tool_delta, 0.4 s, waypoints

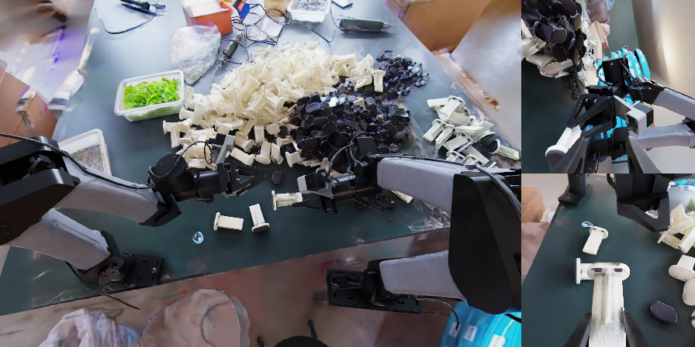R 62 544 230, -91 42 -2, -9 -15 98, 29. L -27 471 259, 98 3 19, 8 -96 -27, 39. Camera 628, -4 87 49, 100 5 0

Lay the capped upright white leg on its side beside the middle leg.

R464497516494489506489 L499508490496499501501
